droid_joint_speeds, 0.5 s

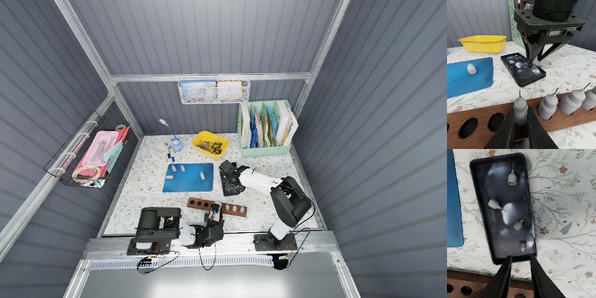R joints 39 93 59 -41 12 38, 278 -123 59, 30 -1 -95, -1 -100 1, 27. L joints -87 115 32 48 -62 -29, 166 -38 41, 90 -34 -27, -36 -93 -2, 19. Camera -130 -60 892, 63 -1 -77, -3 -100 -1

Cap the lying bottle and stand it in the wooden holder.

[0.00, 0.00, 0.00, 0.00, 0.00, 0.00, 0.70, -0.01, 0.00, -0.01, 0.01, 0.00, -0.01, 0.64]
